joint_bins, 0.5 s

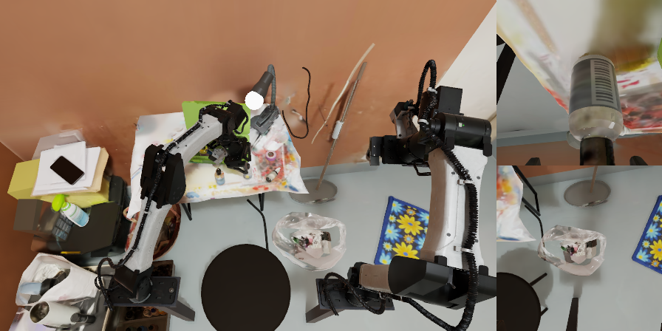R joints -14 76 98 -83 -6 -10, 274 -361 312, 47 -1 -88, -4 -100 -1, 94. L joints -29 139 127 -71 24 -110, 404 9 83, -10 -42 -90, 98 -19 -2, 53. Camera -136 -17 855, 57 2 -82, 2 -100 -2

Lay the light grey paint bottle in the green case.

128 128 128 128 128 128 255 128 129 130 127 128 128 64
